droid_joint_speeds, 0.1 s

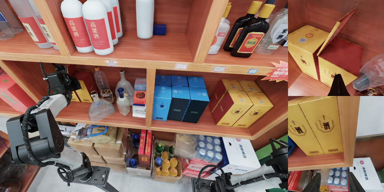R joints -81 95 54 -31 -70 -61, 203 -589 151, 95 4 -32, -1 -99 -16, 45. L joints 26 84 56 7 7 -6, 424 496 243, 89 30 -35, 37 -92 15, 0. Camera -107 12 734, 68 7 -73, 11 -99 0

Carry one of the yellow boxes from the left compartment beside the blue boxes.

[0.00, 0.00, 0.00, 0.00, 0.00, 0.00, 0.52, 0.66, 0.49, 0.23, 0.68, 1.24, 0.25, 1.00]
